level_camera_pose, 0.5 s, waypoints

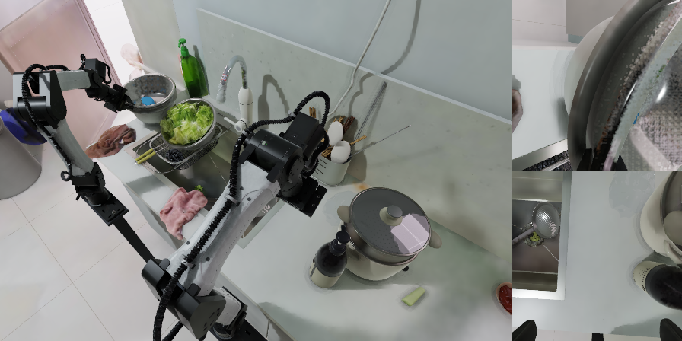R 83 521 357, 24 91 34, 80 1 -60, 92. L -533 701 934, 31 81 49, 44 -58 69, 13. Camera 812, -1 77 63, 100 1 0
R521630339524591534580501440092 L367675483531581549544442569013

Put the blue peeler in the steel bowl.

R521630339524591534580501440093 L367675484531581549544442569028
